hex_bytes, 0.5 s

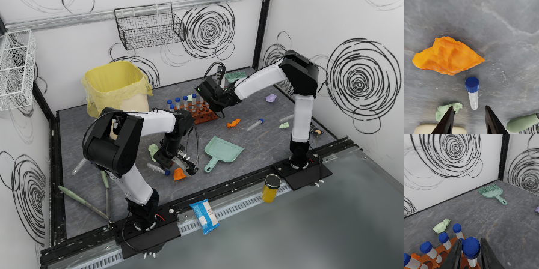R 65 616 929, 7 25 96, 99 13 -11, 20. L -133 735 605, -22 97 14, -54 0 -84, 34. Camera 792, 0 69 72, 100 0 0

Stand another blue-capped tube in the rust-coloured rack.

73B80483E7CD7DE7F3F0A85F83F9627B37F773B9E5
